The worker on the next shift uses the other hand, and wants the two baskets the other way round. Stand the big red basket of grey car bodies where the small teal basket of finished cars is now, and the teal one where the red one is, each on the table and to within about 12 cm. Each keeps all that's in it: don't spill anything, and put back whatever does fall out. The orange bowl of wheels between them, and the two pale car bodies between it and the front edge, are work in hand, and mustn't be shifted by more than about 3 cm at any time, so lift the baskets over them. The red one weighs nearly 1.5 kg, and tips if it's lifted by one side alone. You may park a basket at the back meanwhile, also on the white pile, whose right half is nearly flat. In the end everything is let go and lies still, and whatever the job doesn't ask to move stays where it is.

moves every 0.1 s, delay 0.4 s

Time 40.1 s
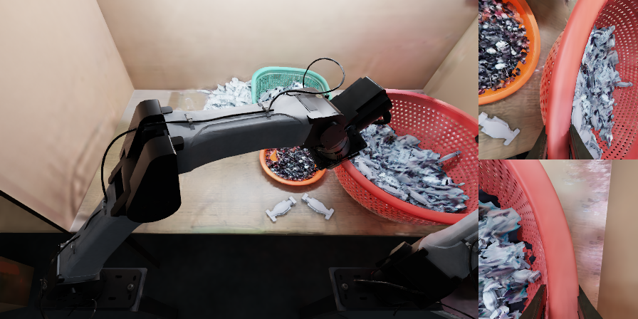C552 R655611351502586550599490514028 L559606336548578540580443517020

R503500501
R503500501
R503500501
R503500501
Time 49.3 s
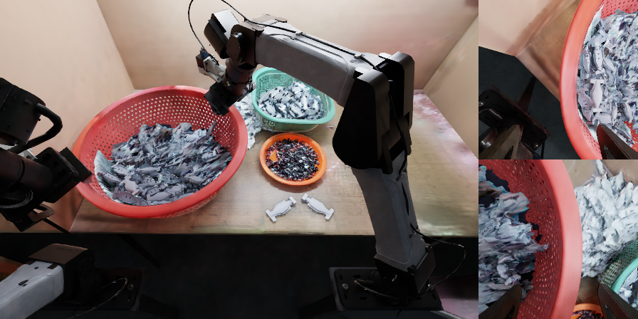C552 R489603375474588540566486574078 L420593303488594532566483573078

R546482491511489492495 L496486502502491500500
R546484492511489492493 L495490502502491500500
R545486492512489493493 L495493502502491500500
R545490492512488492500 L495496501502491500500
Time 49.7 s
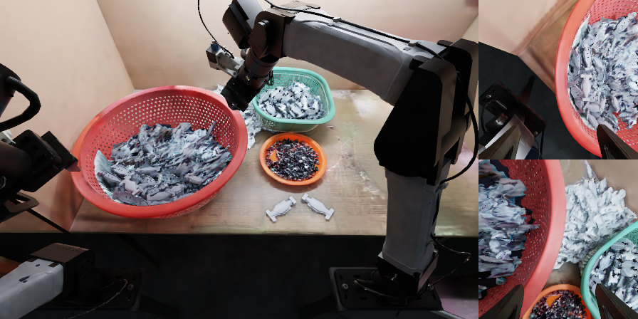C552 R502596371476586545555473579069 L421583302489594533566482573078

R545494493511488491500 L495496501502491500500
R544498494510488490500 L495496501502492500500
R542500495509488490500 L495496501502492500500
R541503496509488489500 L495496501502492500500
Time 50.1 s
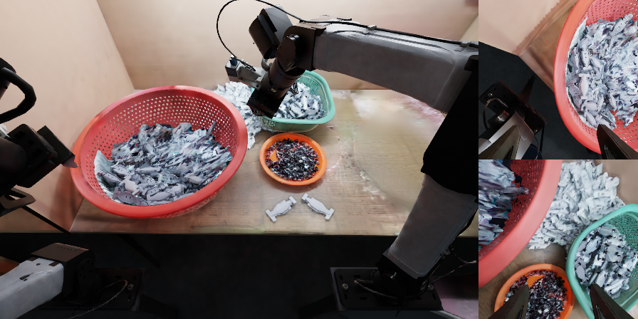C552 R517599368481584550543461582063 L421581302489594533566482573078

R538504498510488489500 L495496501502491500500
R534503499509489490500 L495496501502491500500
R528502501507490491500 L495497501502492500500
R522500504507491492500 L495498501502493500500
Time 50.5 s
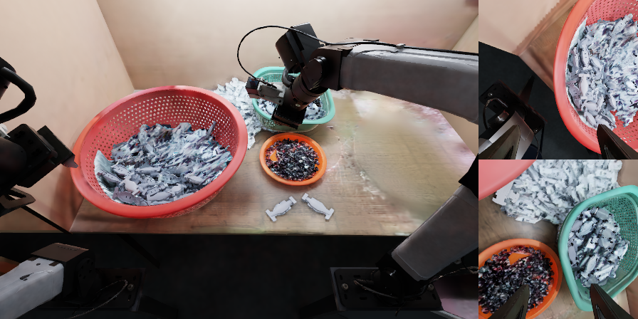C552 R529604366486583553530452583063 L421581302489594533566482573078

R517498505507492494500 L496498501502493500500
R514496504506493496500 L496498500502494500500
R511494505505495498500 L496498500502494500500
R507493506504497500500 L496498501502494500500
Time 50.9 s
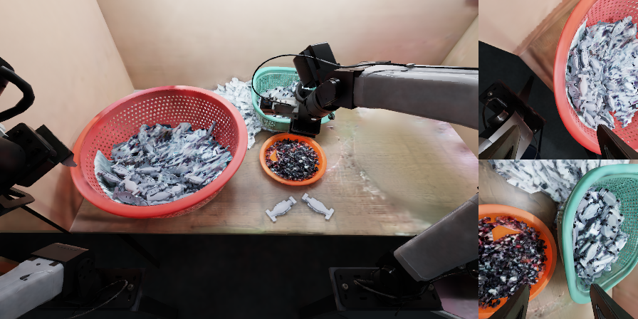C552 R540612367492582557514444582063 L421581302489594533565481574078

R505493507504498501500 L496498501502494500500
R504496507503498502500 L496498500502494500500
R505499506 L496498500502494500500
R504502505 L496498501502494500500
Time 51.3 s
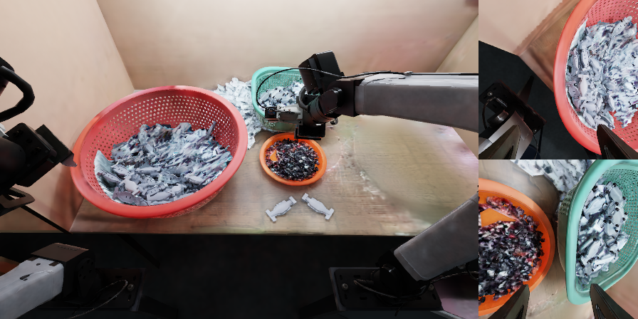C552 R543614368494581559506442581063 L421581302489594533565481574078

R503503504 L496498501502494500500
R502501503 L496498500502494500500
R502499502 L496498500502494500500
R502498502 L496498501502494500500
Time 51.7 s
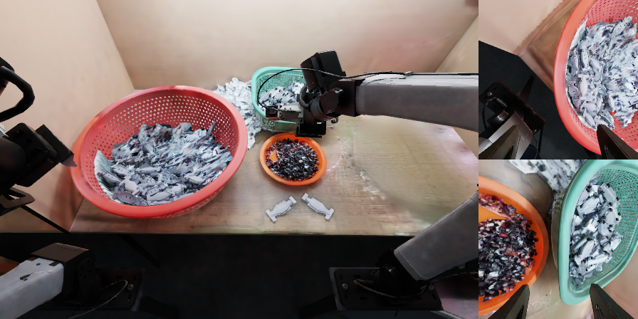C552 R544614370494579561504439579063 L421581302489594533565481574078

R502498502 L496498501502494500500
R501498500 L496498500502494500500
R499498500 L496498500502494500500
R499497500 L496498501502494500500
